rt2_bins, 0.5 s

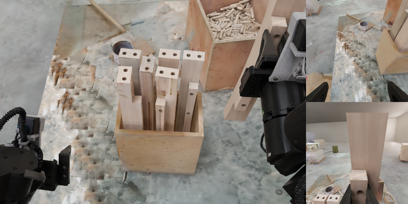R 309 -161 558, 98 2 17, 2 -100 0, 20. L 224 244 299, 88 1 -47, -2 -100 -6, 91. Camera -71 -8 882, 60 5 -80, 9 -100 0

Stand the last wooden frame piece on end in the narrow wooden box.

0 128 128 128 128 128 128 255 128 128 128 128 128 128 7
